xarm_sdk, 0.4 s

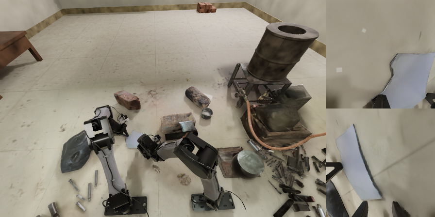R 296 156 22, 48 50 -72, -49 -53 -69, 30. L 396 263 15, -10 -50 -86, -19 -84 51, 0. Camera -87 16 826, 66 -1 -75, -4 -100 -2
right.set_servo_cartesian([295.8, 156.4, 22.3, -136.4, -0.4, -43.3])
right.set_gripper_position(281)
left.set_servo_cartesian([396.2, 262.7, 14.8, 149.2, -0.8, -12.2])
left.set_gripper_position(0)

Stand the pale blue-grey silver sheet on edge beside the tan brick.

right.set_servo_cartesian([295.7, 158.9, 19.4, -137.2, -0.2, -42.3])
right.set_gripper_position(279)
left.set_servo_cartesian([397.8, 263.9, 11.7, 150.0, -1.6, -12.4])
